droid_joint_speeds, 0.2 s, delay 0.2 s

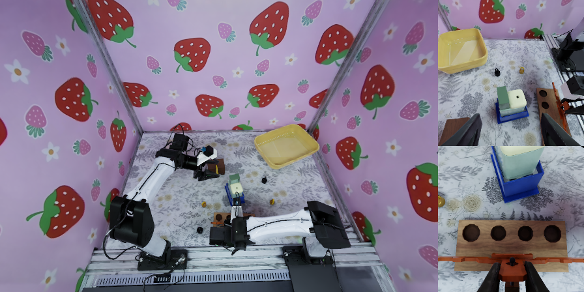R joints 85 101 68 -57 35 89, 122 -5 90, 56 -4 -82, -6 -100 0, 26. L joints -15 90 75 -46 61 58, 295 76 251, 0 -91 -42, -100 0 1, 65. Camera -128 76 911, 64 -2 -77, -3 -100 0

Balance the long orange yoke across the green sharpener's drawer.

[-0.06, -0.01, -0.01, 0.05, 0.00, -0.08, 0.80, 0.00, 0.00, 0.00, 0.00, 0.00, 0.00, 0.27]
